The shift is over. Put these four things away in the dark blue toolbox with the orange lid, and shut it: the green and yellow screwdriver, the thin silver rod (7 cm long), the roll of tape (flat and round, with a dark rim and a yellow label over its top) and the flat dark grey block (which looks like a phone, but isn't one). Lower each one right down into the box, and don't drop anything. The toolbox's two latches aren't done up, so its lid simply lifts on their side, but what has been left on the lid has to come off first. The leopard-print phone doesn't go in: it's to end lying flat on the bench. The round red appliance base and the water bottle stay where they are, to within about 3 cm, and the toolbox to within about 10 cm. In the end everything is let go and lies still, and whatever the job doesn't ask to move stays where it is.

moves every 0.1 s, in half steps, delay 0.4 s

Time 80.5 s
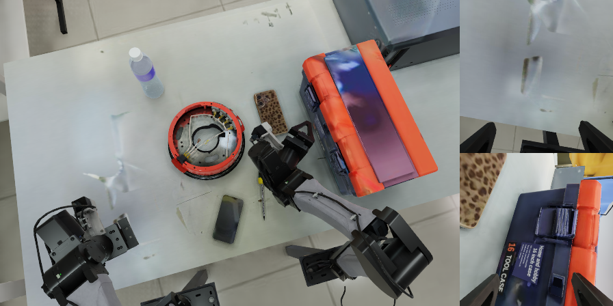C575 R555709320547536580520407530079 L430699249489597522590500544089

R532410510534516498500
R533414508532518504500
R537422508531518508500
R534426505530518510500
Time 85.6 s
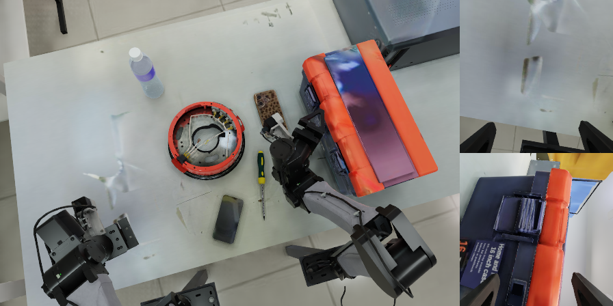C575 R563699325553518583503402520079 L430699249489597522590500544089

R502462507514502509500
R502462507514502509500
R503464505512502508500
R503464505514502509500
R503464505512502508500
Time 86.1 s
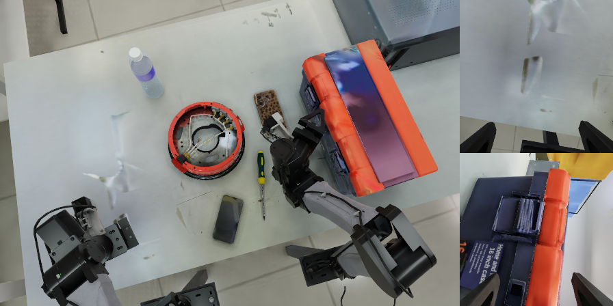C575 R563699325553518583503402519079 L430699249489597522590500544089

R503464505512502508500
R503464505512502508500
R503464505512502508500
R503464505512502508500
R501466504512502508500
R501474504511502506500
R499484504507502504500
R499492502
R499492502
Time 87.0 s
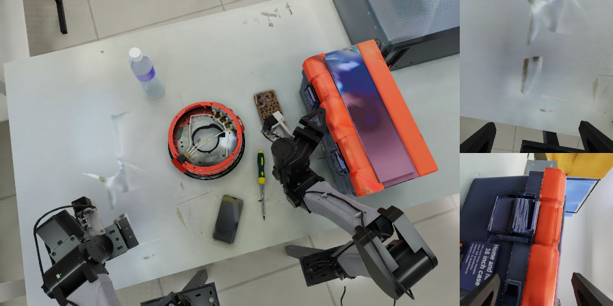C575 R563697326553517583505402517079 L430699249489597522590500544089

R500496500
R500496500
R500496500
R500496500
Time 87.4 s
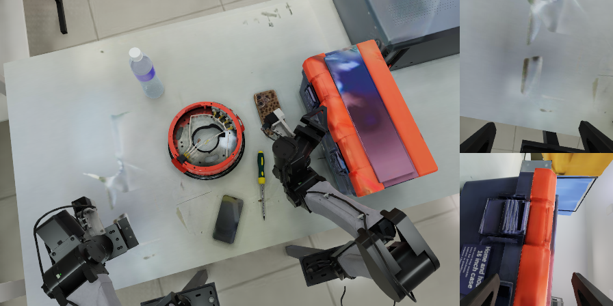C575 R563695326553516583506401515079 L430699249489597522590500544089

R500496500
R499496502
R499496502
R499496502
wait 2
R515498507
R529500509
R540502513
R538508512497494497500
R527514508495490496500
R533518502494496494500
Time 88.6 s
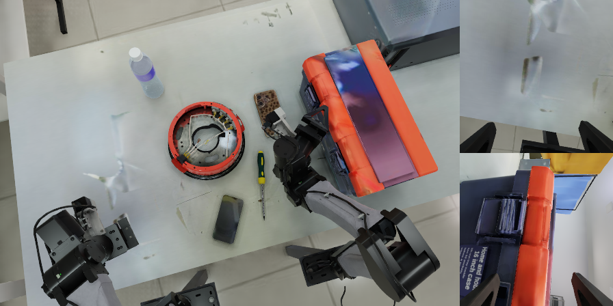C575 R564694326555515582508401513079 L430699249489597522590500544089

R534500498494500494500
R536484493492504491500
R543460491492508498500
R549442492491510503500
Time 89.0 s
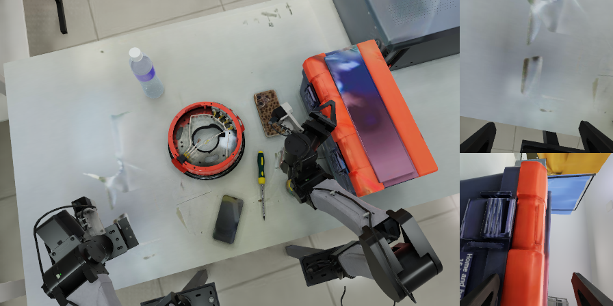C575 R567692329552514584510401510079 L430699249489597522590500544089

R562416497492512518500
R568396498495510534500
R569396501495506541500
R564412504490500543500
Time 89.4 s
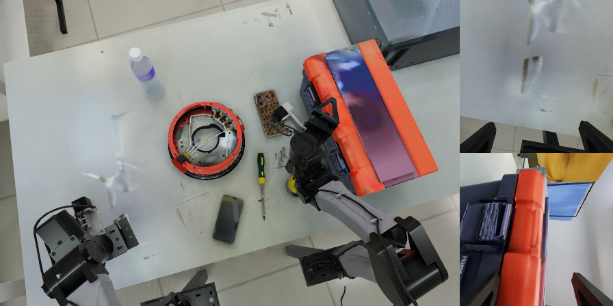C575 R568690330547516587511401513079 L430699249489597522590500544089

R567432507487496542500
R570440510485494541500
R578446512486492544500
R582450513488492544500
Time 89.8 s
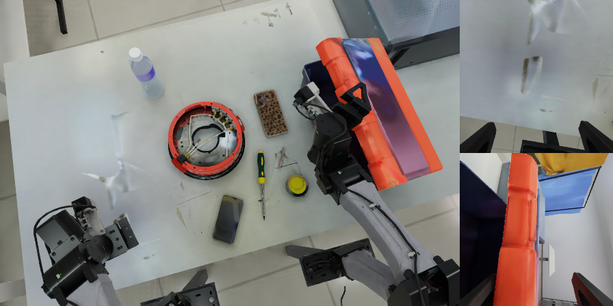C575 R578670332549522585527404509080 L430699249489597522590500544089

R576468518489490541500
R564488524488488538500
R546504527487486534500
R548508528487486534500
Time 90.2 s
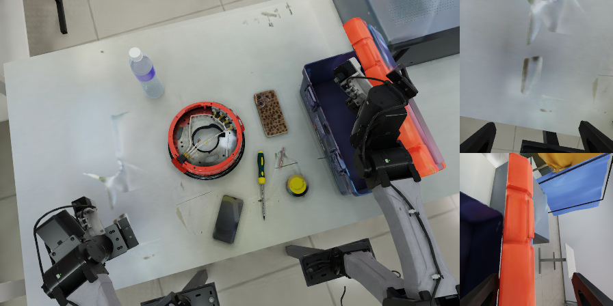C575 R592656334543533584547412510080 L430699249489597522590500544089

R555510530489488534500
R555510530492490533500
R566514531493492534500
R569516533493492534500
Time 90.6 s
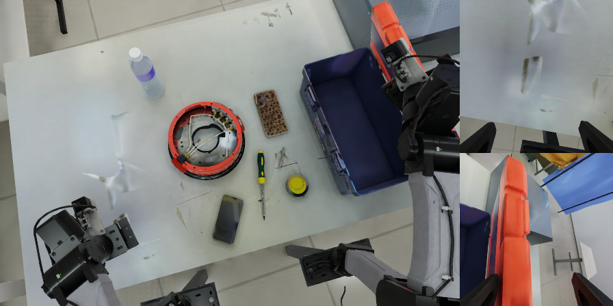C575 R606648336536541584561422512080 L430699249489597522590500544089

R560520530495492530500
R545522525494492525500
R511498504494492525500
R497472484493492527500
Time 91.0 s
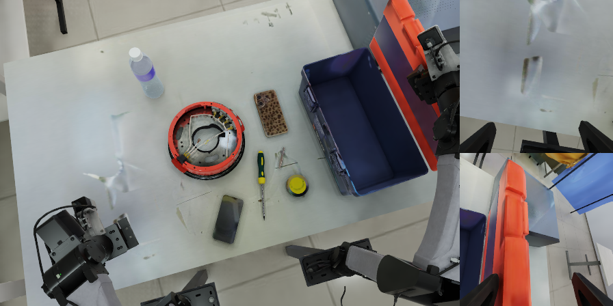C575 R617646340527547584572432515080 L430699249489597522590500544089

R465452459495494530500
R432456443492492533500
R400510445483488534500
R390544444480488531500
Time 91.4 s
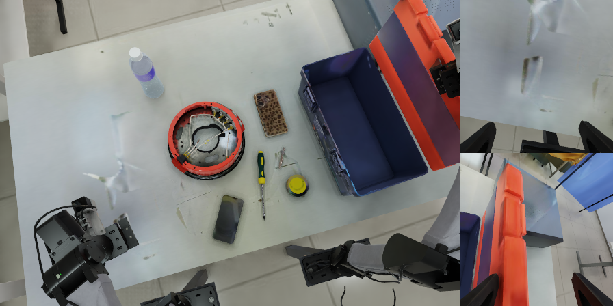C575 R625643341522549584578439516080 L430699249489597522590500544089

R388554450481488526500
R402572452473492531500
R419584457467496538500
R442584471466498533500
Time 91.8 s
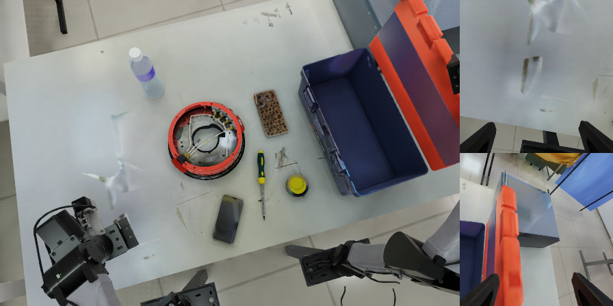C575 R620632334519549585583445513080 L430699249489597522590500544089

R441598467461496536500
R435602460461496538500
R437594461463494537500
R430588457465494537500
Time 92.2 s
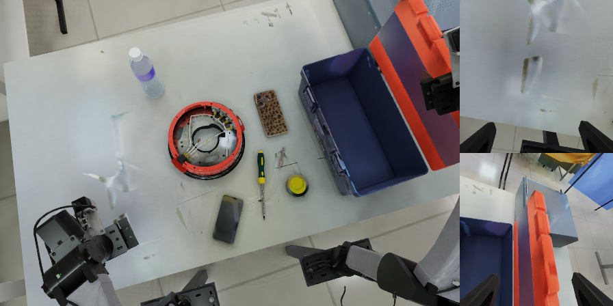C575 R607635327511554583587455518080 L430699249489597522590500544089

R430578457468492536500
R428578456469490536500
R439564466473490531500
R443558469476490530500
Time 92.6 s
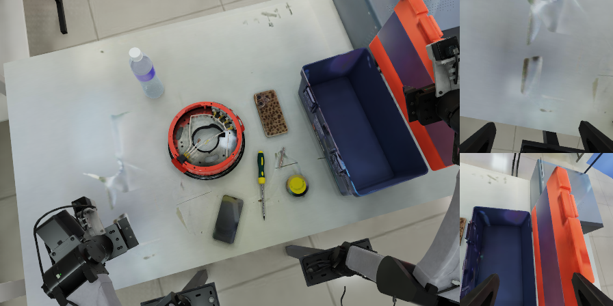C575 R602645324505566575592468521080 L430699249489597522590500544089

R444554472476490528500
R444556472477490526500
R446552470478490524500
R448546471480490523500
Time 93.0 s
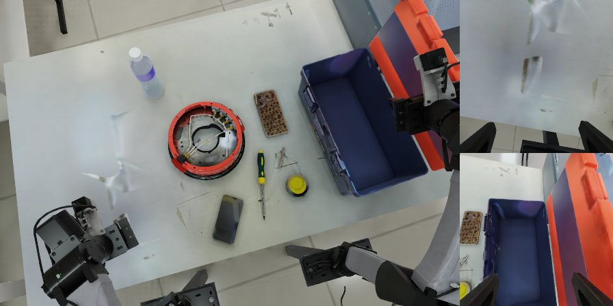C575 R597652320498572570595480523080 L430699249489597522590500544089

R450544472480490523500
R450544472480490523500
R450546472480490523500
R453542475481490521500
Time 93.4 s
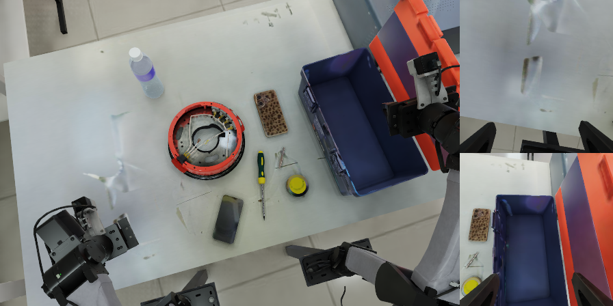C575 R595655318494575566596486524080 L430699249489597522590500544089

R457538476483490520500
R461532479484490516500
R462532480484490516500
R462530480484490516500
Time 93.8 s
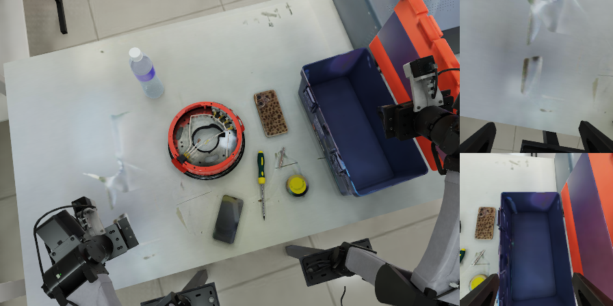C575 R593657317491576564597491524080 L430699249489597522590500544089

R462530480487490515500
R464530480487490515500
R464530482487490515500
R464528482487490515500
R466528483487490515500
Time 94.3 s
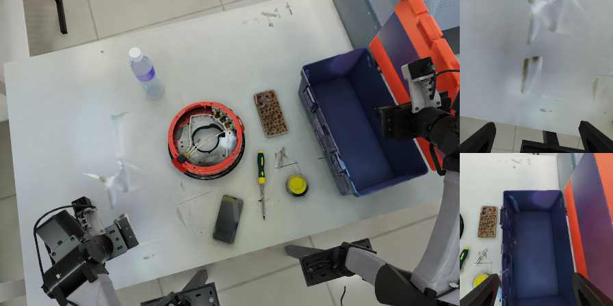C575 R592658316490577563597492525080 L430699249489597522590500544089

R464530482487490515500
R464528482487490515500
R466530483487490515500
R466528483487490515500
R466528483487490515500
R466528483487490515500
R466528483487490515500
R466528483487490515500
R469526484488492513500
R476518488491494510500
R487510494494498505500
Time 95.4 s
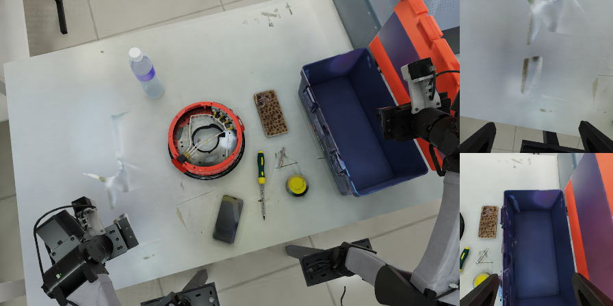C575 R592658316489577563597493525080 L430699249489597522590500544089

R493506496
R497506497
R497506497
R497506497
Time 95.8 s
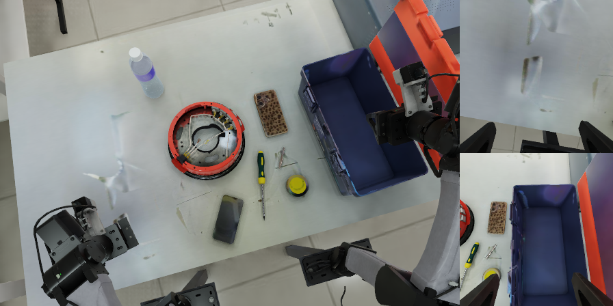C575 R588661314483579559596499528080 L430699249489597522590500544089

R497506497
R499506497
R497506497
R497504497
R499506497
R499504497
R499504497
R499504497
R475524492496502501500
R452542485491504501500
R459536489494506500500
R469528499497512495495
R471528505501516492495
R455542503499516491500
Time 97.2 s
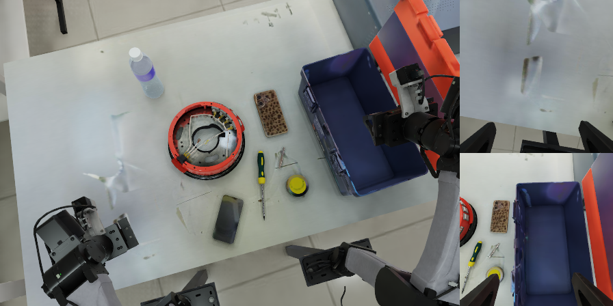C575 R585664313481580556596502529080 L430699249489597522590500544089

R471530505501516492500
R478530510501520492494
R475534513501522492494
R460548506498520493500
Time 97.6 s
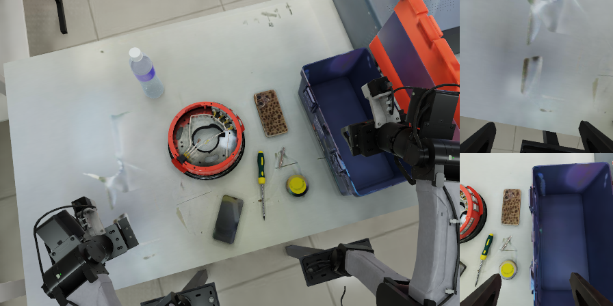C575 R575671308480584550595505530075 L430699249489597522590500544089

R474536510500518494500
R475534511502520494493
R470534514502522492493
R456550507498520493500
